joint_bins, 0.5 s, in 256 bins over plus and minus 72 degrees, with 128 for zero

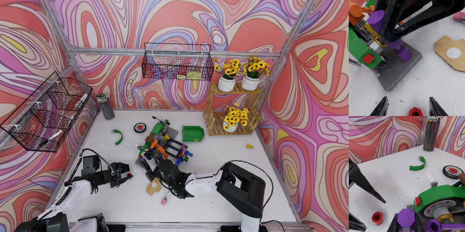R joints 62 110 53 43 8 2, 269 147 130, 58 78 -24, 81 -59 0, 17. L joints 11 64 23 -18 52 78, 241 219 80, 47 -71 -53, -88 -31 -35, 47. Camera -90 15 818, 70 -1 -72, 0 -100 2

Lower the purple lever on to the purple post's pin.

128 132 127 133 127 128 0 128 128 128 128 128 128 130
